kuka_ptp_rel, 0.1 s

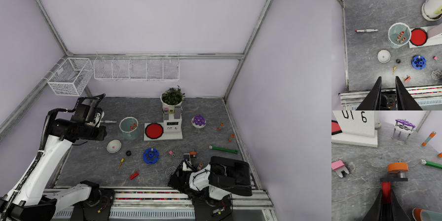R joints 75 85 11 -8 62 67, 184 -203 19, 87 -16 -46, -7 -98 20, 16. L joints -15 65 77 -75 -4 -9, 240 253 263, 46 -5 -89, -9 -100 1, 27. Camera -132 -64 886, 64 0 -77, 0 -100 0

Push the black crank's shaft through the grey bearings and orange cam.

R: PTP_REL {A1 -0.13, A2 -4.60, A3 1.47, A4 -5.28, A5 0.04, A6 -0.48}
R: GRIP(0.0)
L: PTP_REL {A1 -0.88, A2 -1.59, A3 -3.35, A4 5.63, A5 4.32, A6 1.09}
L: GRIP(21.2)
